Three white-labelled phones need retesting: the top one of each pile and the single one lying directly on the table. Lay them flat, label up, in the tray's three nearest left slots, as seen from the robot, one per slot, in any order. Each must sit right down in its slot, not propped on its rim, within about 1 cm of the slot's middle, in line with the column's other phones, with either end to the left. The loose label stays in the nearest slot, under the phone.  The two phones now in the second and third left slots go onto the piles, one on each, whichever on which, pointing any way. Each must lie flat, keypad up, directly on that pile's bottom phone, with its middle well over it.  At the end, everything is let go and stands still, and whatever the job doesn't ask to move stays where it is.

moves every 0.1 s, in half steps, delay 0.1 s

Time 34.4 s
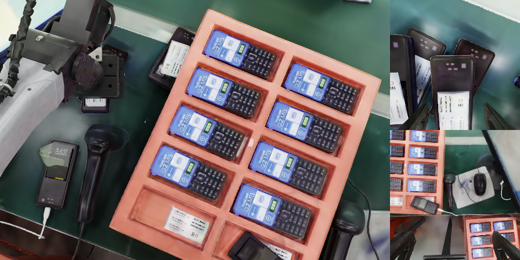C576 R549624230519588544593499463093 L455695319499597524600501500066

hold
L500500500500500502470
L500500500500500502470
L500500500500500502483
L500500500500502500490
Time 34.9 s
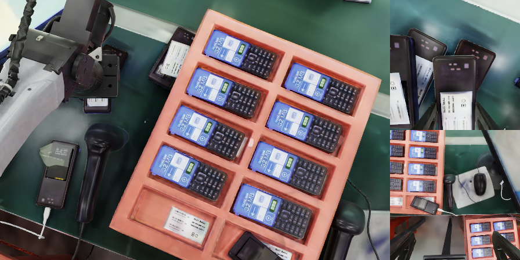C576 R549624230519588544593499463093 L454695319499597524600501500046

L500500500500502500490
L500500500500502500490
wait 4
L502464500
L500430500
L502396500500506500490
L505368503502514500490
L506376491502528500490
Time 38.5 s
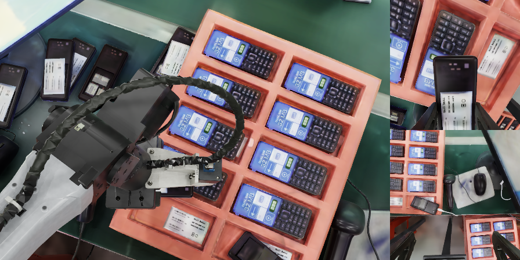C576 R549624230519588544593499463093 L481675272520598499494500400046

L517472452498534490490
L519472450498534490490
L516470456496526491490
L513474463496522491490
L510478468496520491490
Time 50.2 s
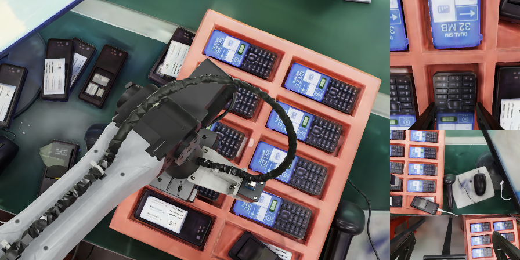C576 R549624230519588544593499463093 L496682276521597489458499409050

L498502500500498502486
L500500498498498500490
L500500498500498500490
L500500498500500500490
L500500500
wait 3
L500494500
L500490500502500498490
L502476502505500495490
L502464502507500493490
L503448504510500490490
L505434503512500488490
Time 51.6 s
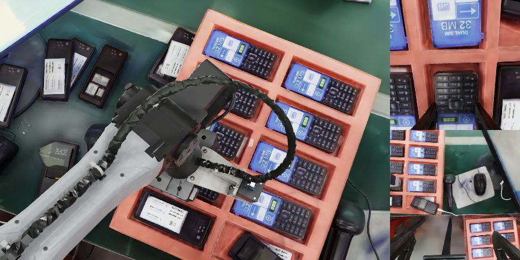C576 R549624230519588544593499463093 L496682276521597490458499409046

L505428505514500485490
L507426505514500485490
L507434503510500486490
L507446503508500488490
L508454500506500489490
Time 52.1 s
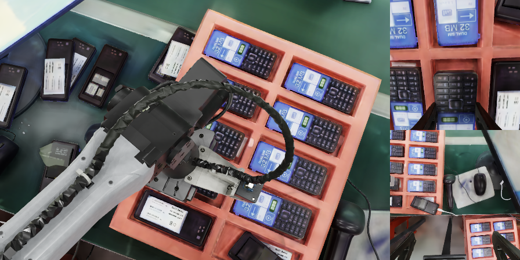C576 R549624230519588544593499463093 L496678276523597493459503409046

L508454500506500489490
L508454500506500489490
L508454500506500489490
L508458500506500491490
L508468500502500491490
L506484499
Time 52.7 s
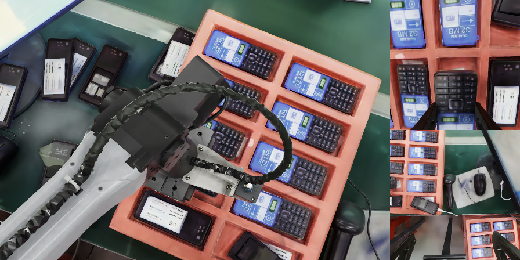C576 R549624230519588544593499463093 L496674276526597496459507409046

L506494499
L506498501
L504498501
L505498503
hold
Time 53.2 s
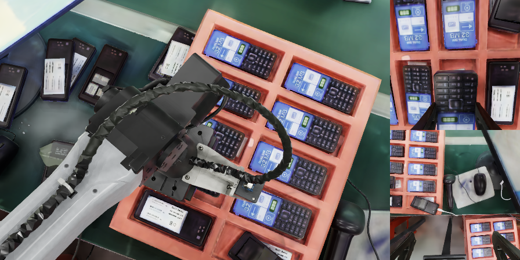C576 R549624230519588544593499463093 L497672276528596496459508409046

hold
L500506500
L498508500
L498508500
L498508500
L498508498
L500506500
L500508500
L498506500
L498506500
L500506500
L485498517498484502490
L472490534498468502490
L457490551498454502490
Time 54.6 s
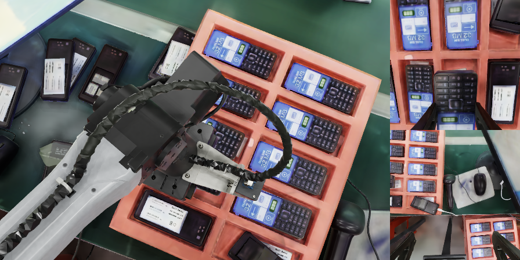C576 R549624230519588544593499463093 L496671277528596496462508408046

L451490562498448502490
L451490566501444504490
L454492568501444504490
L454494568501444504490
L452498568501444504490
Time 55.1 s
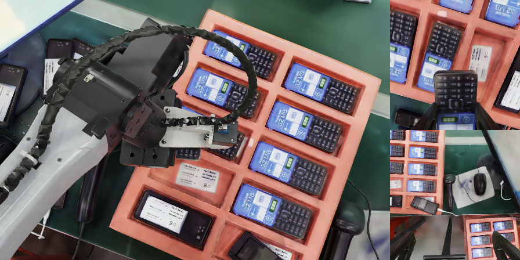C576 R549624230519588544593499463093 L486670288528596503493505400046

L452498568501442504490
L452496568501442504490
L452494570501442504490
L450494570501442504490
L448496569501442504490
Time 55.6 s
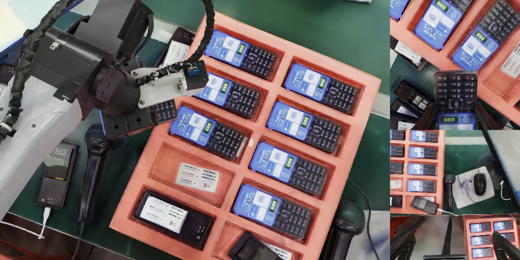C576 R549624230519588544593499463093 L476671302524597510531502405046

L445498565499442504490
L445498563499442504490
L447500565499442504490
L447508563499442504490
L448514561499442504490
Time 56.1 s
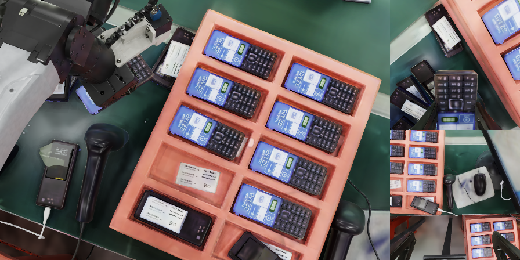C576 R549624230519588544593499463093 L467671314519597516562501422046

L451530554499442504490
L454540549501442504490
L468530536503458504490
L478534533505460503490
L484538525505464503490
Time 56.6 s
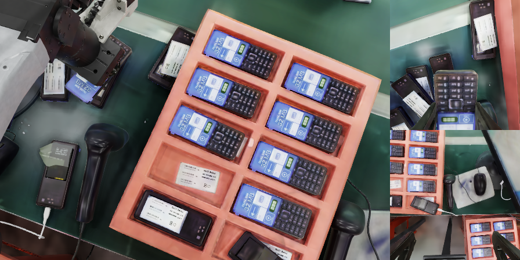C576 R549624230519588544593499463093 L460677321514597518582499442046

L486546523503464504490
L488542521503472504490
L490536520505476505490
L489530516505480505490
L490528514505482505490
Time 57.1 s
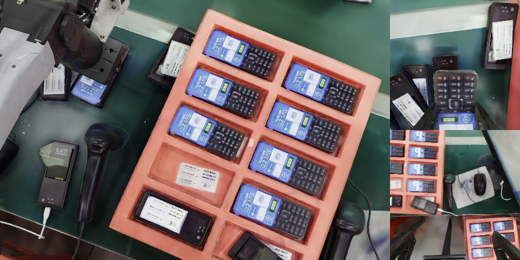C576 R549624230519588544593499463093 L459683322512597519591498458046

L490526514505484505490
L492526514505484505490
L492526512505486505490
L492526512505488505490
L492520510505490505490
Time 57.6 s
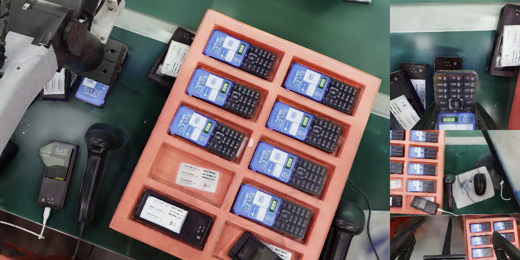C576 R549624230519588544593499463093 L459686323511597520593497464046

L494514511505494507490
L494510509505496507490
L494508509505496507490
L494508509503498507490
L493508507503498507490
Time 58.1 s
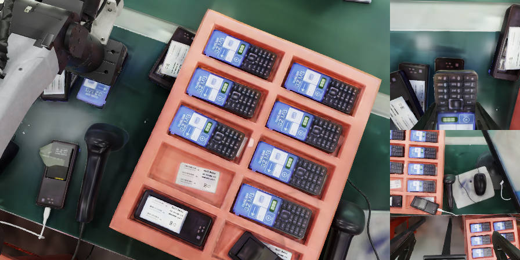C576 R549624230519588544593499463093 L459688324510597521594497467046

L493508505503498506490
L495504505
L496502503
L500498502
hold
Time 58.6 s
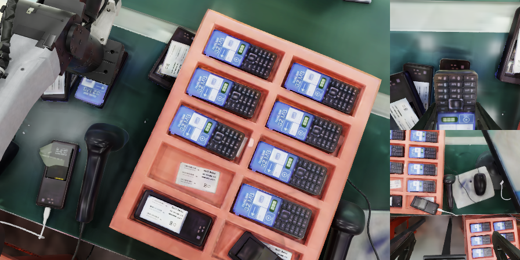C576 R549624230519588544593499463093 L457689325507597523595501468046

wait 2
L501506506
L504512511
L504512511
L504512511
L504506511
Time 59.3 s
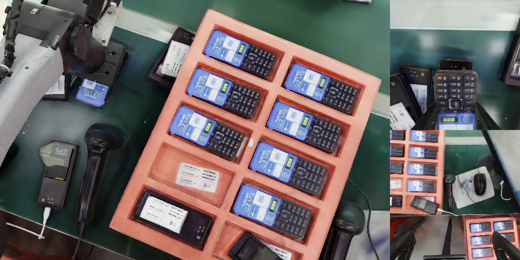C576 R549624230519588544593499463093 L457692324506598521595501468046

L507504513
L506508509
L503514506
L500522502
L500520500
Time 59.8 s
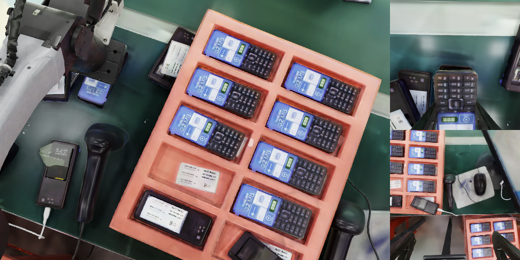C576 R549624230519588544593499463093 L458693326507597523595501468046

L502516500
L502510500
L502506500
L500506498
L502506498
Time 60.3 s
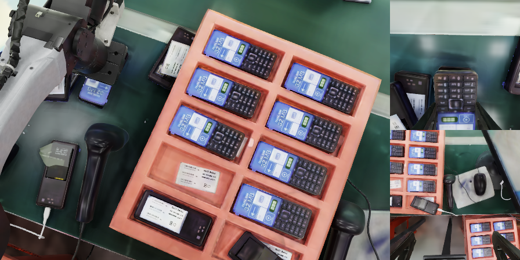C576 R549624230519588544593499463093 L458694326507597523595501468046

L502506498
L502504498
hold
hold
hold
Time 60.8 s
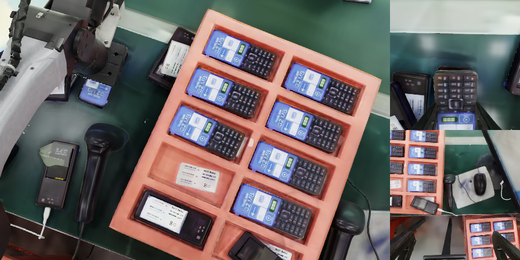C576 R549624230519588544593499463093 L458695326507597523595501468046

hold
L500500500500500500515
L500500500500500500515
L500500500500500500511
hold
hold
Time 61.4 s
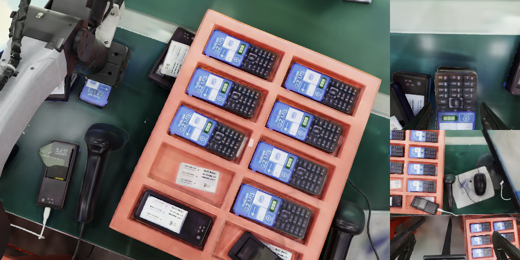C576 R549624230519588544593499463093 L458695326507597523595501468059

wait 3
L500488498
L500476498
L500458498
L500440500
L496424501507498497500
L489418496511494496500
L476424482519490494500
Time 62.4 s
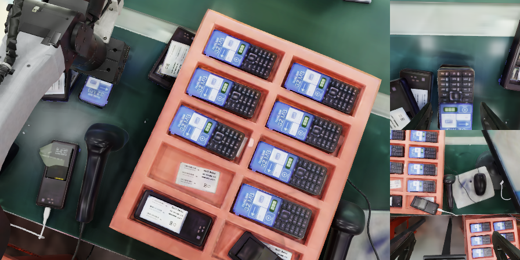C576 R549624230519588544593499463093 L458691326507597522595501468059

L468418480527486493500
L455424486539480489500
L448430506549476489500
L441444513553474490500
L443450519555474492500
